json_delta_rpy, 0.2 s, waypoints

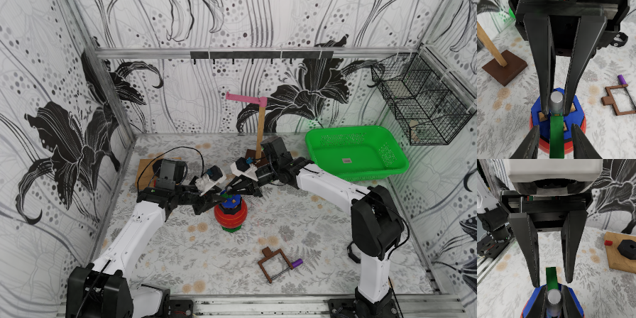R 299 92 223, -24 92 -31, 97 25 0, 16. L 287 127 211, 32 -76 -56, -93 -37 -3, 31. Camera -143 68 919, 63 0 -78, -1 -100 0

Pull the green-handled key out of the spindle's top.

{"right": {"position": {"x": -0.1, "y": 0.3, "z": 0.0}, "rotation": {"roll": -0.1, "pitch": 0.0, "yaw": 0.1}, "grip": 0.00}, "left": {"position": {"x": -1.7, "y": 0.9, "z": -9.8}, "rotation": {"roll": 0.0, "pitch": 1.4, "yaw": 0.5}, "grip": 0.33}}
